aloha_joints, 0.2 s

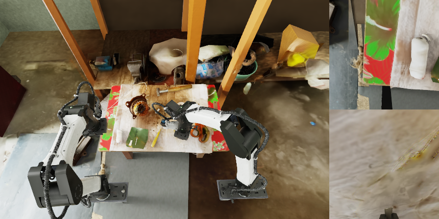R joints 44 114 78 -54 0 -25, 258 -61 29, -1 -1 -100, 93 -36 -1, 5. L joints 4 76 59 -64 0 0, 246 326 134, 17 1 -99, 6 -100 0, 14. Camera -114 24 916, 51 0 -86, -2 -100 -2
[0.062, 1.318, 1.035, -1.121, -0.001, 0.005, 0.14, 0.765, 1.996, 1.360, -0.949, -0.003, -0.431, 0.05]

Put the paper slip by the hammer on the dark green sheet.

[0.062, 1.318, 1.035, -1.121, -0.001, 0.005, 0.14, 0.763, 1.935, 1.397, -1.039, -0.008, -0.433, 0.00]
